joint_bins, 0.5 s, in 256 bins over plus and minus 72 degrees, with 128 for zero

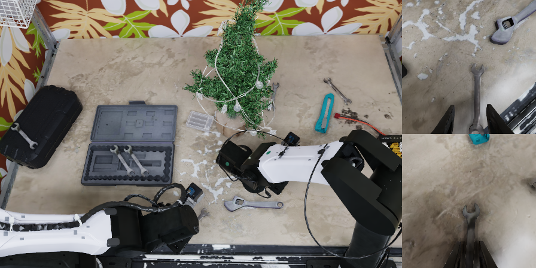R joints 50 104 52 -38 43 92, 267 -162 14, 51 -44 -74, -66 -75 -1, 21. L joints -76 66 28 -25 -20 -31, 113 78 44, 42 -33 -84, -66 -75 -3, 35. Camera -119 1 853, 50 5 -86, 2 -100 -4

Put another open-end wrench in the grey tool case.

128 128 128 128 128 128 0 128 128 127 129 128 128 101
